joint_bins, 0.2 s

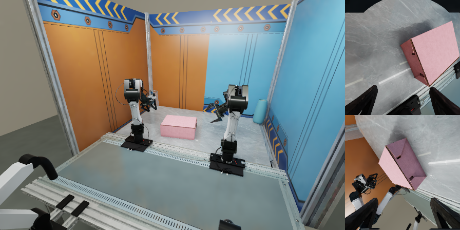R joints 6 82 62 -61 -50 37, 247 -148 176, 2 77 -63, -44 -56 -70, 93. L joints 25 74 63 -77 34 38, 227 308 170, 26 -50 -83, -30 -86 42, 93. Camera -828 -270 634, 86 33 -39, 36 -93 0

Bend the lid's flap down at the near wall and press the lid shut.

128 127 127 129 128 129 255 128 128 127 128 129 128 255
